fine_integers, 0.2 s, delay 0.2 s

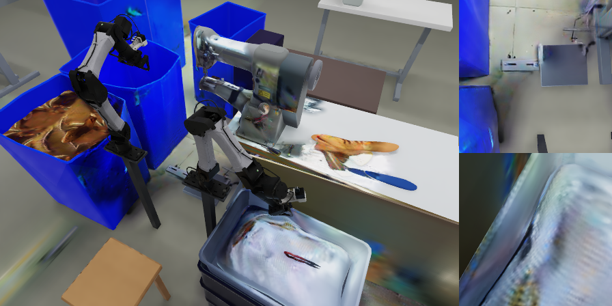R -3 -602 73, 25 -66 -71, -94 -35 0, 35. L 271 267 306, 47 -3 -88, -2 -100 2, 92. Camera -596 -645 1021, 59 30 -75, 45 -89 0
-255,-60240,7333,21042,-14635,8668,3476,27103,26659,30610,30231,-291,7611,9200

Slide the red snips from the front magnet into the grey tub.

5674,-55881,10046,22472,-14508,11227,4328,27101,26658,30615,30231,-294,7614,9200
